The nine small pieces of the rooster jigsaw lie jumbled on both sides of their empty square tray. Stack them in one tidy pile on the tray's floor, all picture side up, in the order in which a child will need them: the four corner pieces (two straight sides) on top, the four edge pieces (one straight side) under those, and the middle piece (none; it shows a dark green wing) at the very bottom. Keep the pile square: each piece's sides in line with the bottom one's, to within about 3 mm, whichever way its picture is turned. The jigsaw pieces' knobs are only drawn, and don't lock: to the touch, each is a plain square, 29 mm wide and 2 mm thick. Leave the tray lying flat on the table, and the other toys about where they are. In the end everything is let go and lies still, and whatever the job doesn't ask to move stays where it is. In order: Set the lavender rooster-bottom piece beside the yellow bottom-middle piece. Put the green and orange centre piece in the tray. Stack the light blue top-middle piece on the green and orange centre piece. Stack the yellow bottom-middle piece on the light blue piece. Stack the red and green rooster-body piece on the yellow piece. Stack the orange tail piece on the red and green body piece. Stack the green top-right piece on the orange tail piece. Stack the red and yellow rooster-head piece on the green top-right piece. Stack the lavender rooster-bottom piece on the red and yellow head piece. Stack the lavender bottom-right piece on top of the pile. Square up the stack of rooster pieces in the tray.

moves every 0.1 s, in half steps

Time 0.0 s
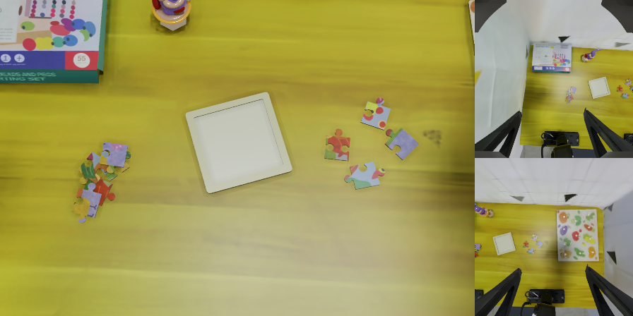C572 R569641319499589545600501500092 L432639318498588547600500503092

R488522497492498499460 L510522499490502501460
R478544494486494499460 L520544499480504501460
R469566492482492499475 L528570500472504500475
R462574493482494497493 L532580500472502500493
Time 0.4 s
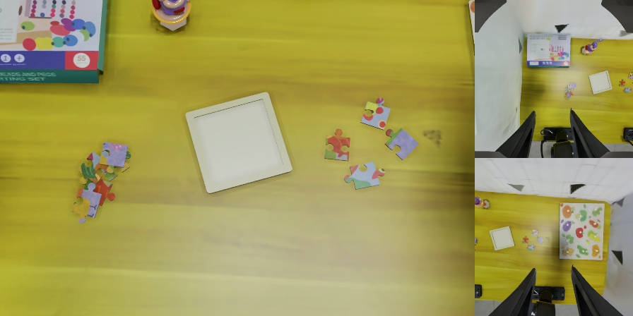C572 R565649318498593537600501504048 L435647317500593537600500499048

R465566491486496497500 L530572500478500500500
R465564489488500497500 L530568502482500503500
R465564487490500497500 L530570504482500503500
R467558488490500497500 L528568504482500501500
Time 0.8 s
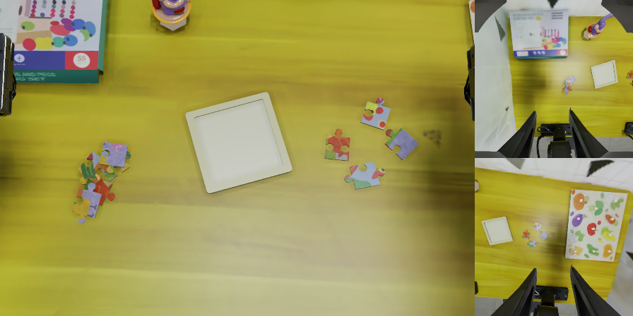C572 R559662317497596528600501509046 L440659317500597525600501496046

R467558488490500497500 L530570504482500501500
R465562489490500497500 L532572504480500503500
R467562488490500499500 L532568502482500503500
R465566487488500499500 L532572504480500501500
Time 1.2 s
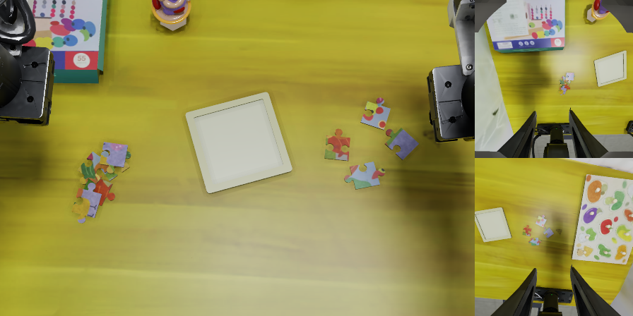C572 R553673315497598522599500512046 L445671317500599513600501494046

R463570489486500497500 L532574502480500501500
R465568489486500497500 L532570502482500501500
R467572489484500497500 L532572500482500501500
R465574489484500497500 L534572503480500503500
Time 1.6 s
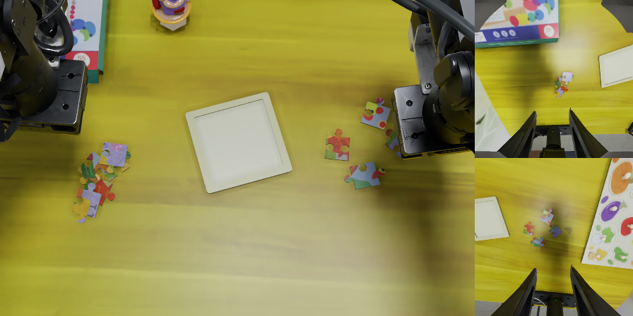C572 R547684314498599514599500515046 L450683317500600501600500492046

R465570489486498497500 L532570502480500503500
R467570488486500497500 L534572501480500501500
R469562490486500499500 L532564500484500501500
R471558490486500499500 L530558500484500501500
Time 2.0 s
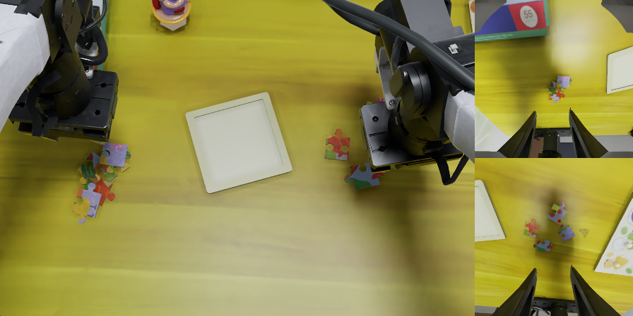C572 R542695313499600506598500518046 L455694317498599489600501490046

R475550490488500499500 L526550500488500499500
R477540490490500499500 L522542500488500499500
R481534491492500499500 L520534499488500499500
R483528491492500499500 L520528499490500497500
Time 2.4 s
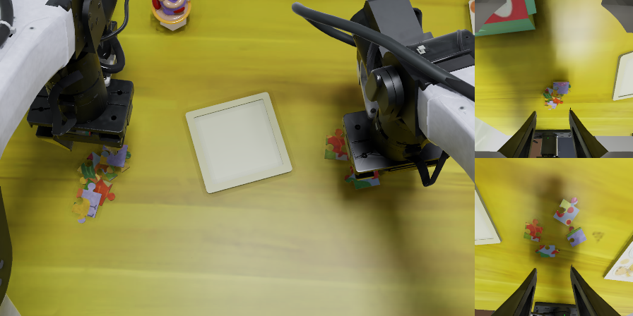C572 R539702312500600501598499519046 L456701316496598482599502489046

R487524491492500499500 L520520503492500497500
R488518493 L520512505
R490518495 L519514509
R490520495 L517512511
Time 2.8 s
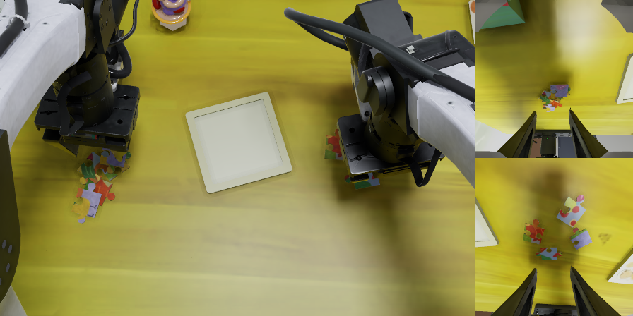C572 R538704312501600499598499519046 L457704316496598478599502489046

R492524493 L515516511
R492520493 L514514507
R492514493 L512512501
R492508495 L512508499
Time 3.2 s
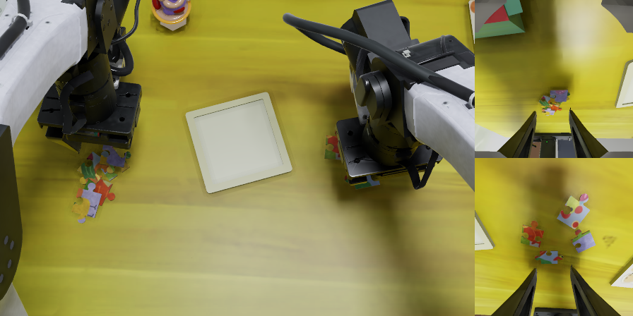C572 R538706312501600499598499519046 L458705317496598480599502489046

R492506495 L512508499
R492506495 L512506499
R492506495 L512506499
R494506496 L510506499
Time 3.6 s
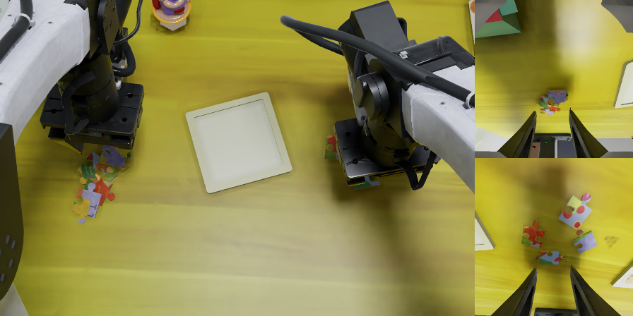C572 R538707311501600498598499519046 L458706317497598480599501489046

R496504496 L506504498
R498502498
R498500498
hold
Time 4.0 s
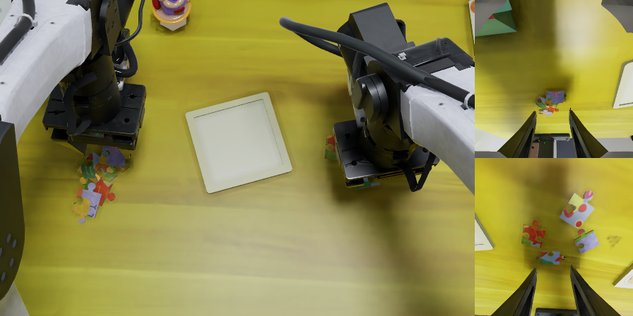C572 R537707311501600498598499519046 L459706317498598479599500490046

hold
hold
hold
L502510504504502506492
L506520506507502513492
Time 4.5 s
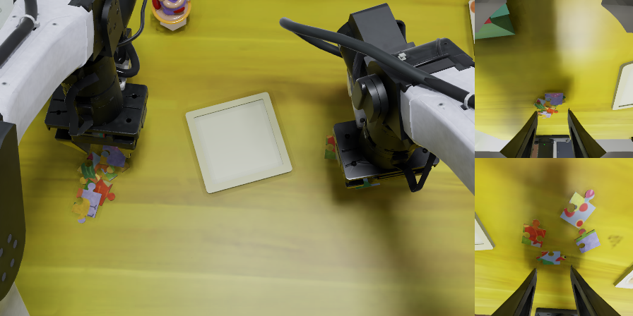C572 R537707311501600498598500519046 L460707318498598481599500489041

L504522506507502519500
L496518504505500518500
L490516503505498514500
L486514503503498510500
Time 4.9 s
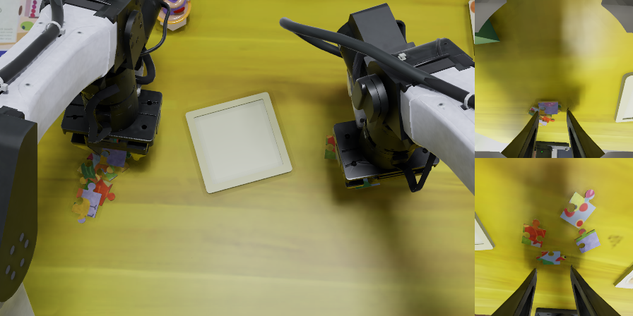C572 R537707311501600498598500519046 L462711318492598483599506488039

L488516501501498508500
L490510503501500508500
L490508501502500506500
L490508501502500506500
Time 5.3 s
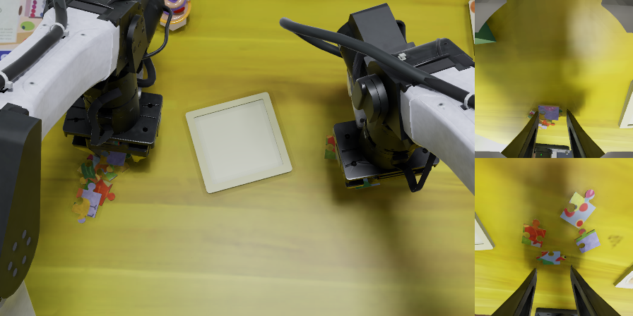C572 R537707311501600498598500519046 L461712318491598484599507489039

L490508501
L490508501
L490506501
L490506501
L490506501
L490506501
L490506499
L492506499
L492506499
L492506499
L492506499
L492506499
L492506499
L492500501502500502507
L494494504504500502507
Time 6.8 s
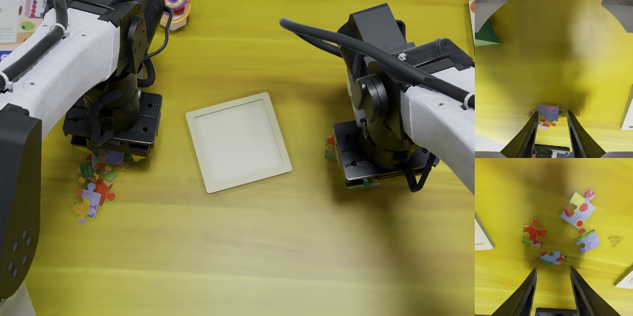C572 R537707311501600498598500519046 L461712318490598484599508489043

L496482506508500501500
L499472510510500497500
L498456504504500498500
L496438498496500502500
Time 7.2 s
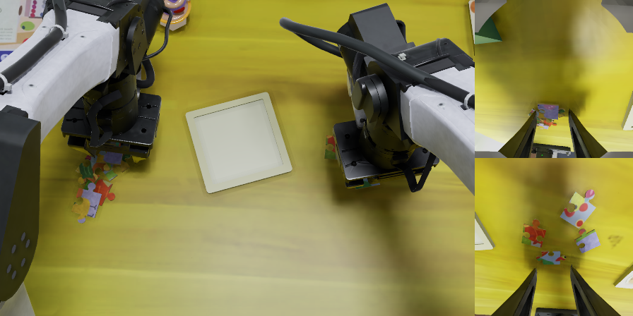C572 R537707311501600498598500519046 L460711317489598482599509488045

L498446504
L504464526510500497500
L502482522512500497500
L503484520510500497500
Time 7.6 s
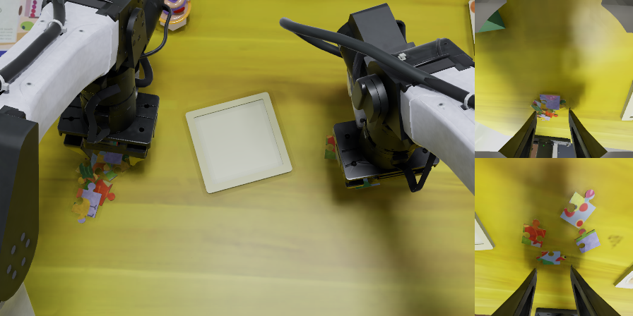C572 R537707311501600498598500519046 L460709316488597480599509488045

L501482516508500499500
L499480512506500498500
L499482512506500498500
L501482512506500498500
L499482512506500498500
L499482512506500498500
L501482512506500498500
L503482512508500499500
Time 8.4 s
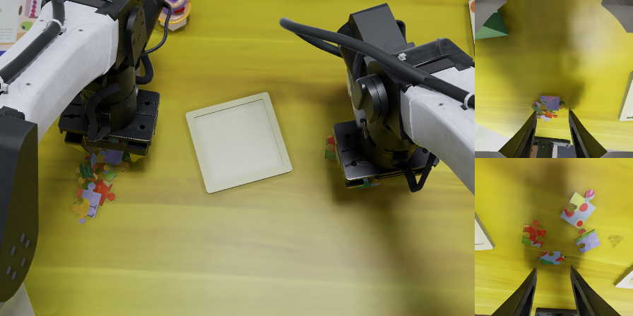C572 R537707311501600498598500519046 L460708318489598482599509488045

L501486510
L500492504
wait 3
L496506502496498494500
L494514504493498487500
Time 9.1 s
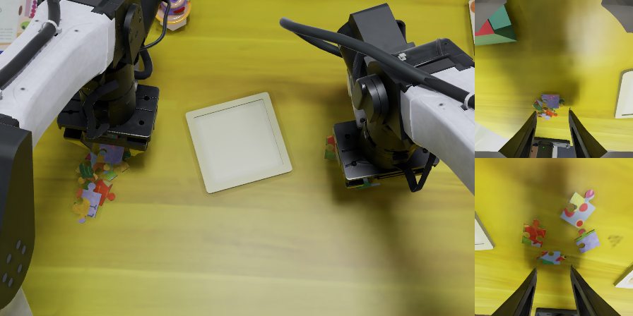C572 R537707311501600498598500519046 L460707319490598484599509489045

L492520503491496483500
L494526502489498481500
L500528498487500483500
L504532496489500487500
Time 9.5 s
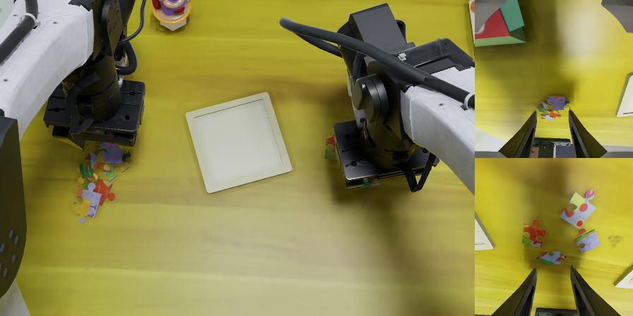C572 R537707311501600498598500519046 L458708319495598482600503491045

L506534498493502489500
L506534496495500492500
L503534490490500493500
L501536484488500495500
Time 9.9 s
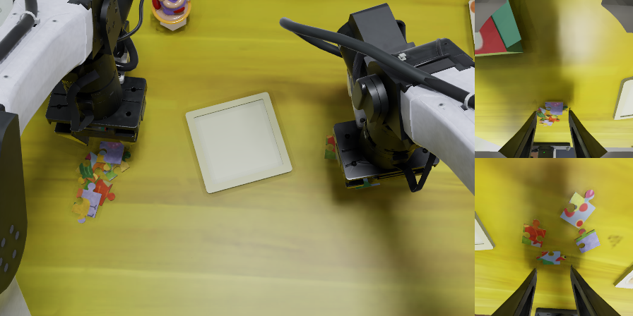C572 R537707311501600498598500519046 L459709321498599484600501491045

L501534482488500497500
L501530482488500497500
L499530480488500497500
L499530480488500497500
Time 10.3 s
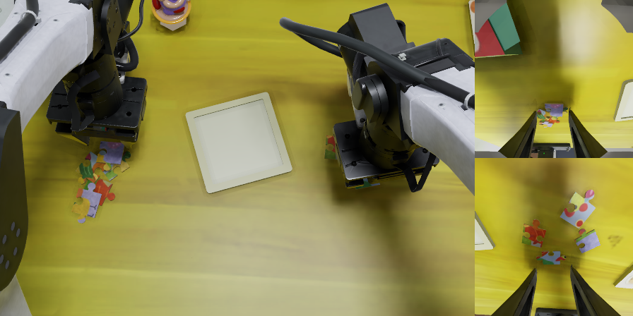C572 R537707311501600498598500519046 L459710321498599484600501491045

L499530480488500497500
L499524480488500497500
L501514488492500497500
L500506494
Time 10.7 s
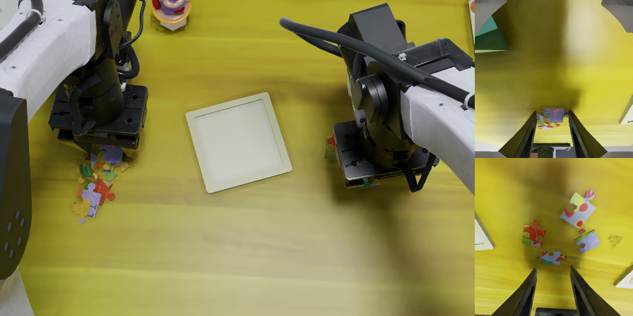C572 R537707311501600498598500519046 L459713319499598480600499491045

L500504496
L500504496
L500504496
L500504496
L500504496
L500504496
L500504496
L500504496
L500504496
L500502496
L500502496500500500477
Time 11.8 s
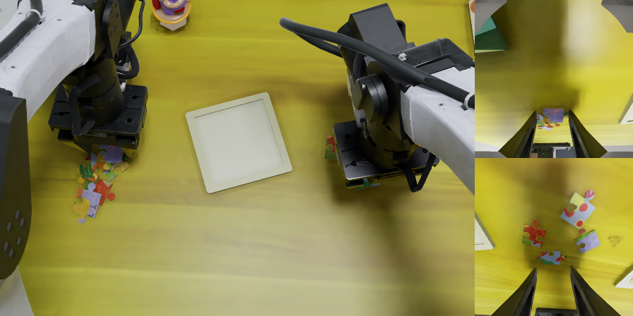C572 R537707311501600498598500519046 L459713319499598479600499491039

L500504496500500500477
L498502498500500502489
L496502498500500502495
L496502498500500502495
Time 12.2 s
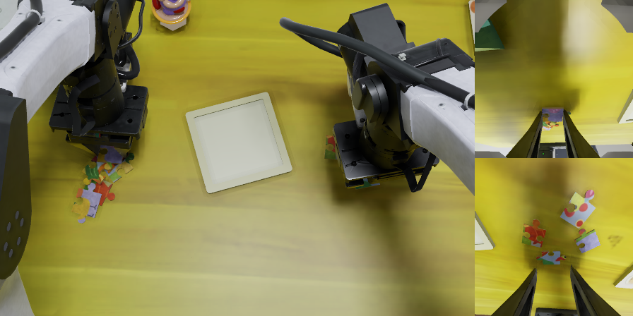C572 R537707311501600498598500519046 L459713319500598479600498491028

L496502498500500502495
L496502498500500502505
L496502498
L498496500502500502500
L498490502504500500500
L500480506508500499500
L499472508512500499500
L501460512516500497500
L503448518520500496500
L505434508524500496500
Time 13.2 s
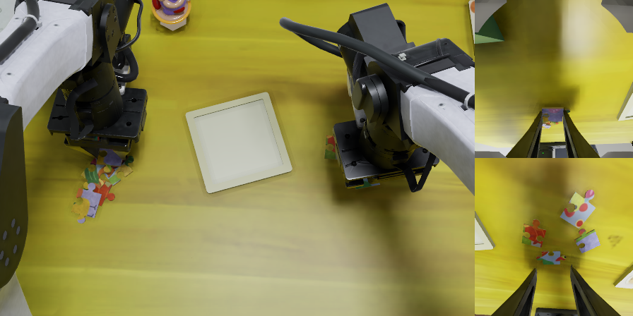C572 R537707311501600498598500519046 L459711318501598481600497491028

L507426492524500498500
L511440465524500500500
L514458445522500502500
L518472445518498503500
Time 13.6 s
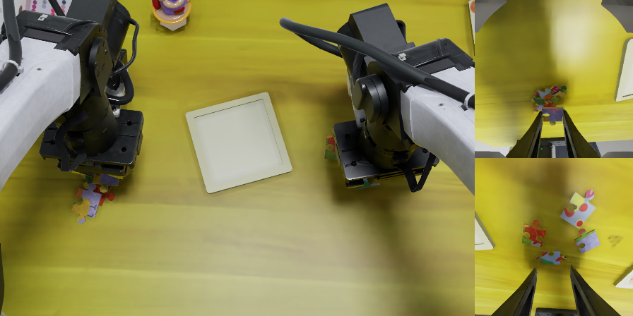C572 R537707311501600498598500519046 L460706309502599486599497489028

L518482451520496503500
L515490455522496504500
L511492455520496503500
L510488477518494503500
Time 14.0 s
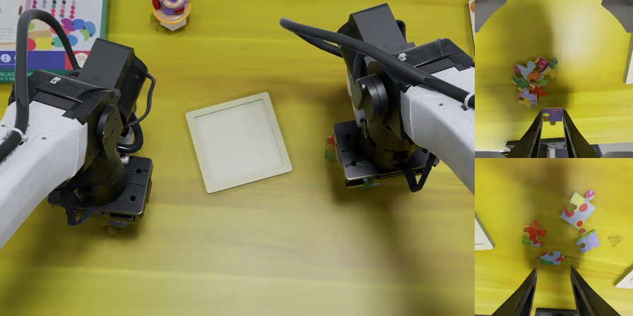C572 R537707311501600498598500519046 L463708298501599489599497489028

L507488488518494503500
L507490492520496503500
L505490492518496503500
L504486502518496501500
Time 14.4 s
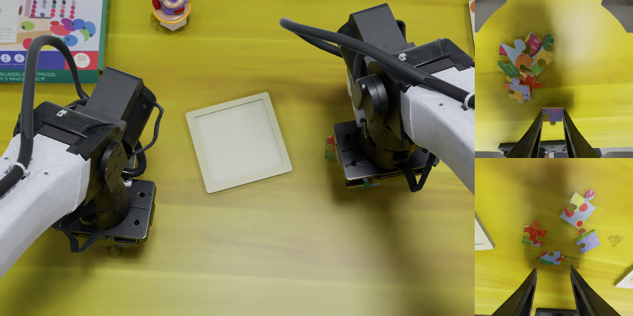C572 R537707311501600498598500519046 L463710293501600492599498490028

L503486512516496501500
L505488518516498501500
L504492520514498503500
L503496518514498503500
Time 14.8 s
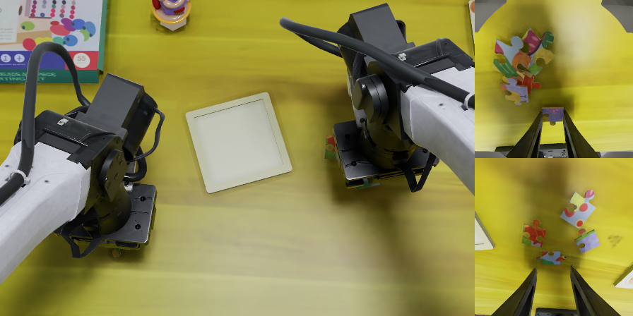C572 R537707311501600498598500519046 L463712293501600494600498490028

L501494516512498503500
L501494514510498503500
L503494516512500503500
L503494516512500503500
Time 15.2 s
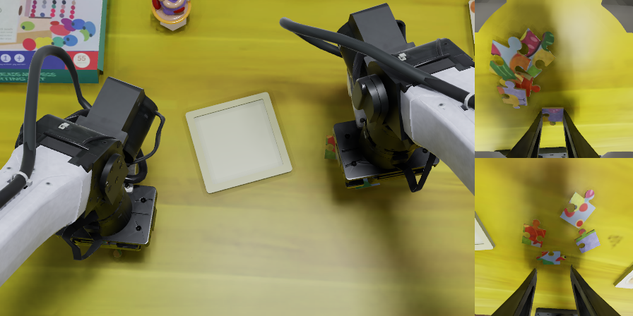C572 R537707311501600498598500519046 L463713293501600494600498490028

L501494514510498503500
L501494514510498503500
L501494514510500503500
L501494514510500503500
L501494514510500503500
L501494514510500503500
L501494514510500503500
L501494514510500503500
L501494514510500503500
L501494514510500503500
L501494514510500503500
L501494514510500503500
L501494514510500503500
L501494514510500503500
L501490514510500503500
L501486514510500503500
L501486516510500503500
L501486516510500503500
L501486516510500503500
L501486516510500503500
L501486516510500503500
L501486516510500503500
L501486516510500503500
L501486516510500503500
L501486516510500503500
L501486516510500503500
L501486516510500503500
L501486516510500503500
L501486516510500503500
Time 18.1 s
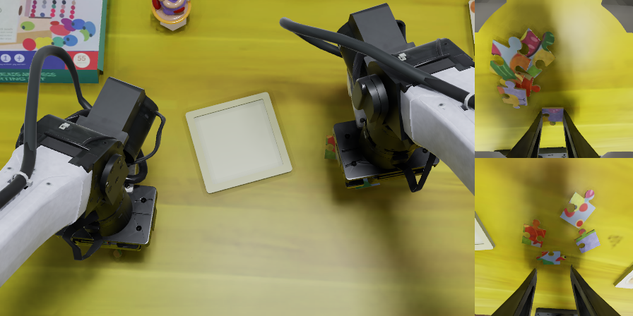C572 R537707311501600498598500519046 L463713293501600494600498491028

L501486516510500503518
L501486516510500503518
L501486516510500503510
L501486516510500503500
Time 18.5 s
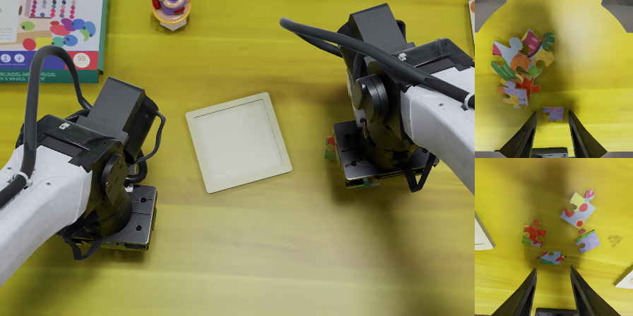C572 R537707311501600498598500519046 L463713293501600495600499491045

L503486514510500503500
L503488514508500501500
L503488512508498499500
L503490512506498498500
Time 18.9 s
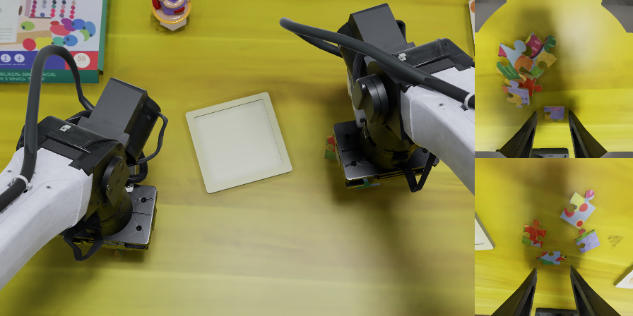C572 R537707311501600498598500519046 L463712294499600497600500490045

L505486512508498497500
L507482513508500495500
L511472517513500493500
L511466519515500489500
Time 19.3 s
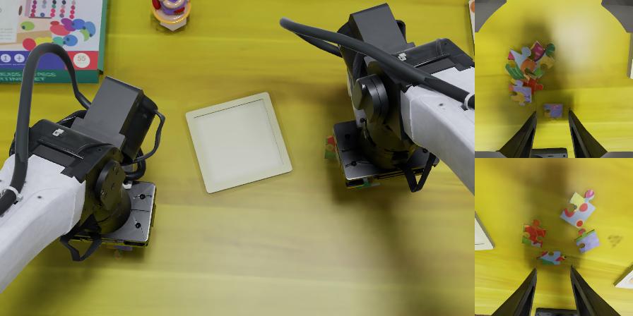C572 R537707311501600498598500519046 L464709295501600502600499491045

L502464526509516491500
L492468531500532494500
L477476544494548496500
L468486552492556497500
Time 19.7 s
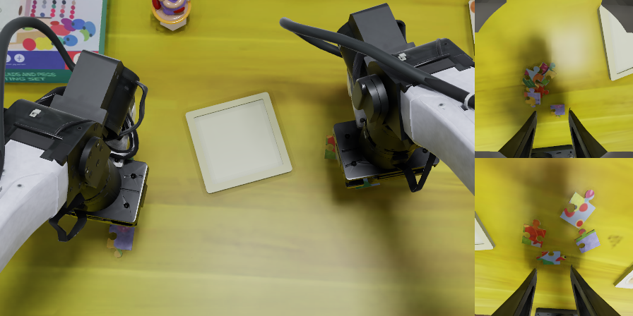C572 R537707311501600498598500519046 L461704302503600506598498480045

L477494536492546497500
L482498533492546495500
L482502531490542495500
L479504535492540495500
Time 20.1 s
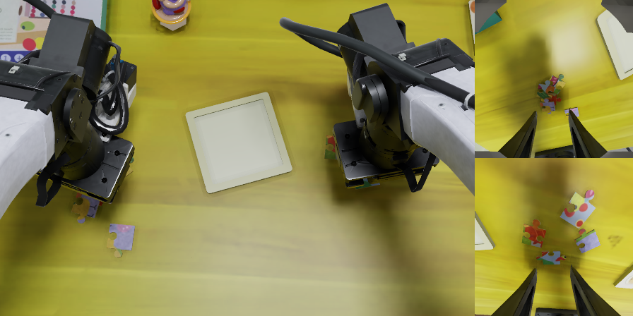C572 R537707311501600498598500519046 L457703309503600503592498462045

L486504525492534493500
L489504519492532493500
L491506515492530493500
L493508514492528493500
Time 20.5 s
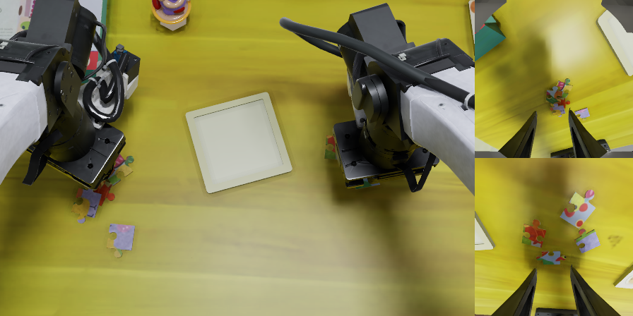C572 R537707311501600498598500519046 L455704312503600501586498449045

L495506510492522493500
L498512504492516493500
L500516500494510494500
L502522498494506494500
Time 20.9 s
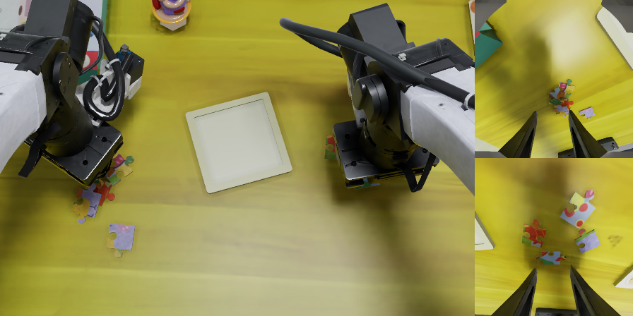C572 R537707311501600498598500519046 L454704314503600499582497443045

L502520496494504494500
L501520492492502493500
L501518490492502493500
L501518488492502493500
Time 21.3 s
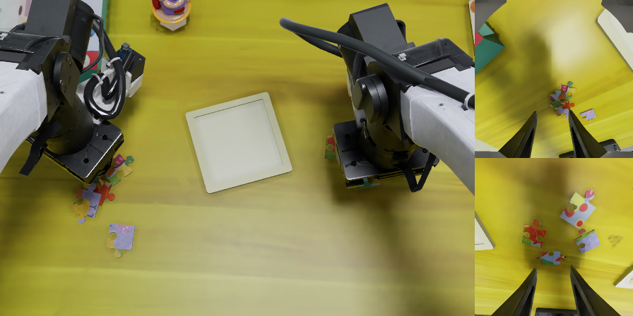C572 R537707311501600498598500519046 L454705314503600500582498443045

L501518488492502493500
L501518488490502495500
L501516488492502495500
L501510490494502498500
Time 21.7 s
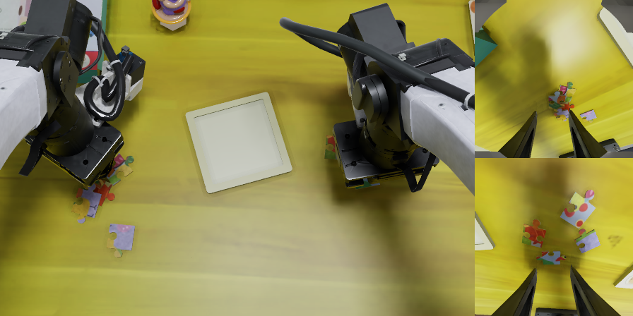C572 R537707311501600498598500519046 L454706313505600498582494443045

L501504492
hold
hold
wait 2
L500506496500500504500
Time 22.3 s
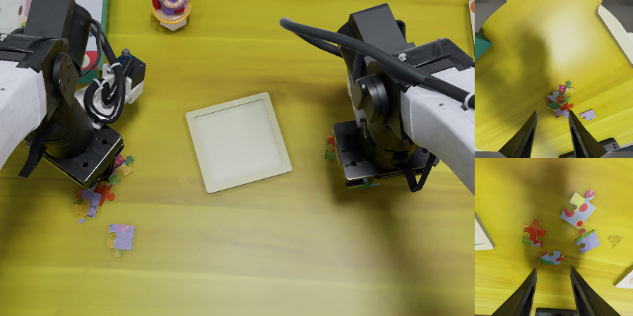C572 R537707311501600498598500519046 L454707313506600497581493442045

L505514492502500506500
L507518492503500510500
L504516494503500512500
L504510496503498512500
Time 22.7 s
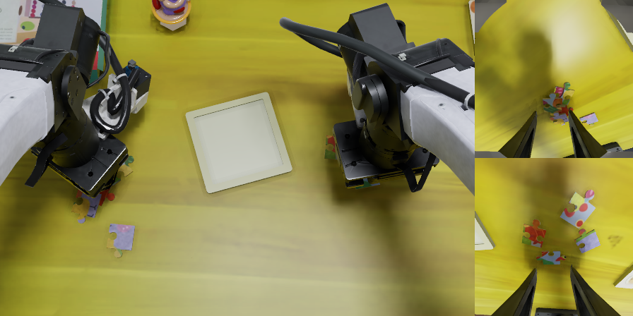C572 R537707311501600498598500519046 L455710311503600497581495442045

L502510500503498510500
L500512502503498508500
L500514502504498506500
L500512500
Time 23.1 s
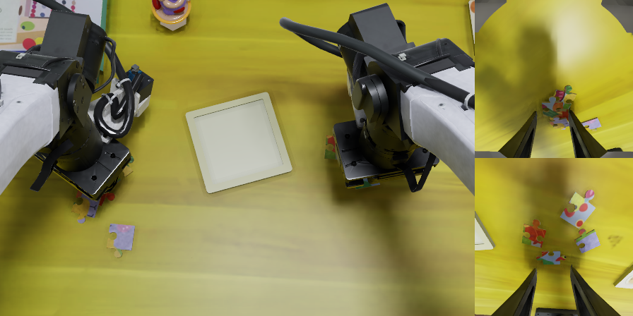C572 R537707311501600498598500519046 L455712311502600498581497442045

L500510502
L502506502
L502504502
hold
hold
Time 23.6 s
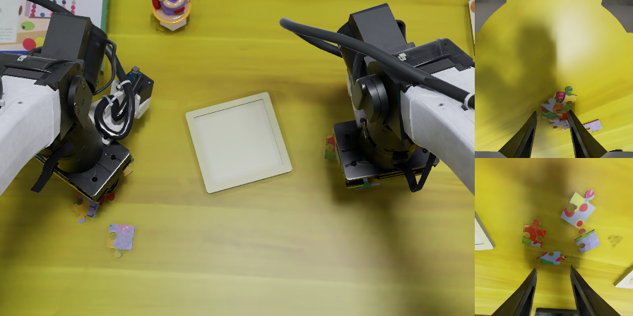C572 R537707311501600498598500519046 L455712311502600498581497442045

hold
hold
hold
hold
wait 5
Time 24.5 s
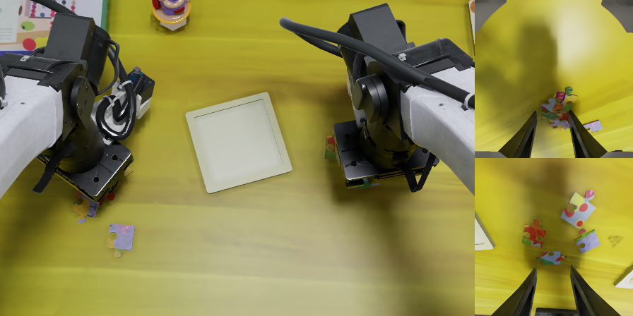C572 R537707311501600498598500519046 L455712311501600498581498442045

L502502502500498502478
L502502502500498502478
L498502504500498502489
L496502504502498504495
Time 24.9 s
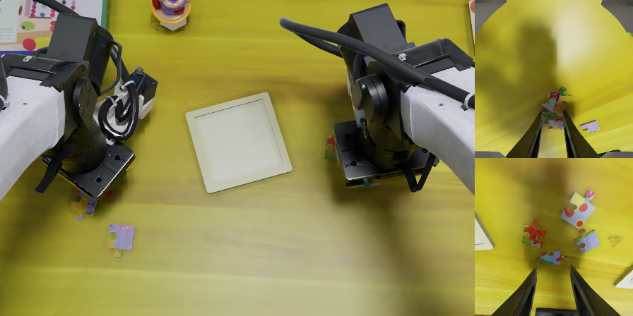C572 R537707311501600498598500519046 L456712311502600498581497442028

L496502504502498504495
L496502504500500504495
L496502504500500502505
L496502504
L496496506504500502500
L497490508506500500500
L497480512510500499500
L499470514514500499500
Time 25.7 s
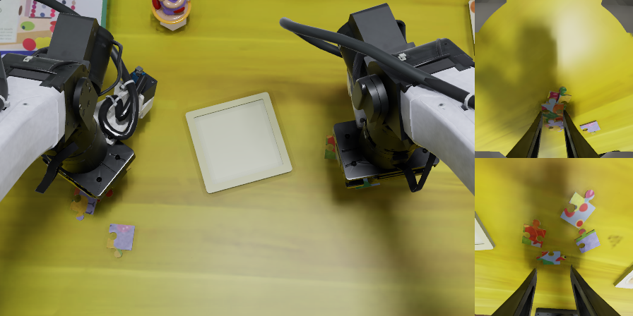C572 R537707311501600498598500519046 L456712311501600499582498442028

L515464517512484499500
L531458514508470497500
L559456518506458496500
L576450530506450496500
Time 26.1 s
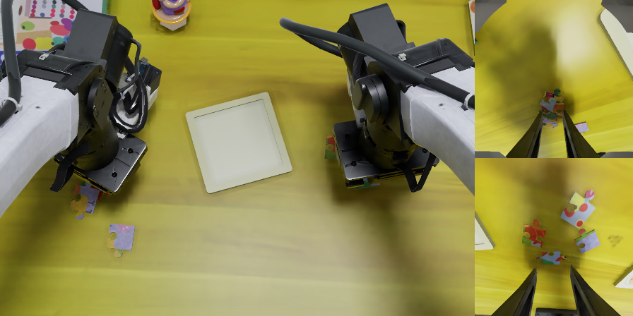C572 R537707311501600498598500519046 L461709312499600501588501452028

L586456532504446496500
L584466528502442496500
L584472526502440496500
L586472526502438496500
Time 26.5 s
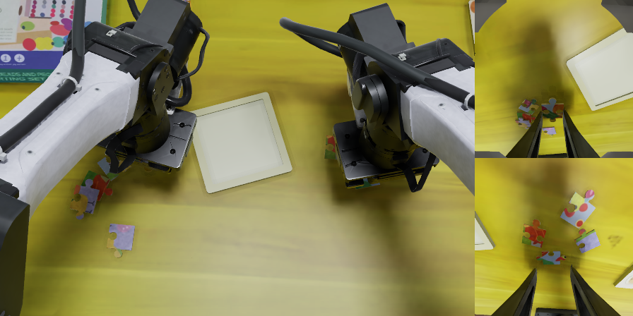C572 R537707311501600498598500519046 L474707316499600500597501476028

L588474525502438496500
L586476524500440496500
L559478518502456496500
L553478516502460496500
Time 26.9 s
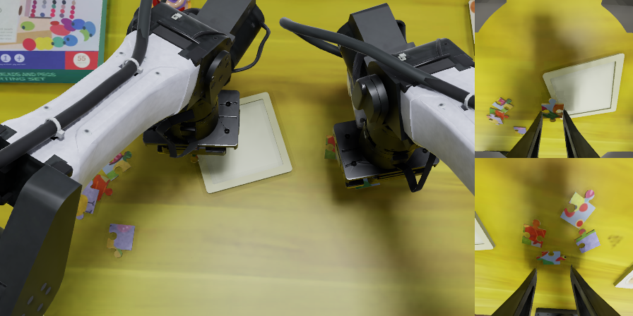C572 R537707311501600498598500519046 L486706319498600499600502500028

L551478514500464496500
L555480516502466494500
L545482513502472494500
L539480511500474494500
